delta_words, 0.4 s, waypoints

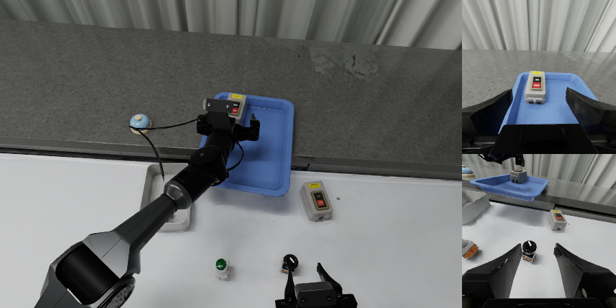R 155 588 117, -1 44 90, 99 -10 6, 53. L 3 503 474, 18 34 92, 98 -4 -18, 100. Camera 689, 0 82 58, 100 0 0

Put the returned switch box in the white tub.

R left 10 up 6 away 2 tipaway 1 ccw 3 open 1 L left 7 up 42 near 2 tipaway 4 ccw 2 tipright 1
